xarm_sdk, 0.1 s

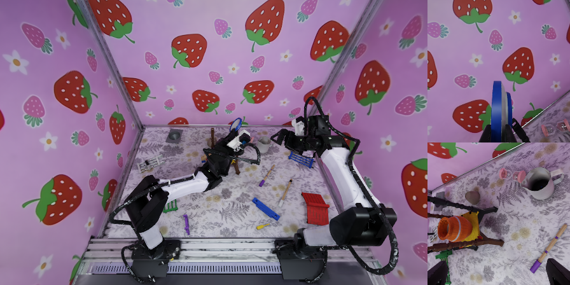R 379 -244 279, 61 42 -67, -4 -83 -55, 93. L 391 -32 334, 93 -33 15, -20 -80 -57, 12. Camera -124 55 882, 64 0 -77, 0 -100 -1
right.set_servo_cartesian([379.4, -243.8, 278.8, -140.8, -29.4, -24.3])
right.set_gripper_position(840)
left.set_servo_cartesian([391.0, -32.2, 333.7, -75.5, -54.3, -121.6])
left.set_gripper_position(112)

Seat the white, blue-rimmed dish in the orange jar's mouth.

right.set_servo_cartesian([372.8, -249.4, 278.7, -143.0, -29.9, -23.3])
right.set_gripper_position(845)
left.set_servo_cartesian([390.7, -24.1, 335.9, -81.5, -41.3, -112.1])
left.set_gripper_position(0)
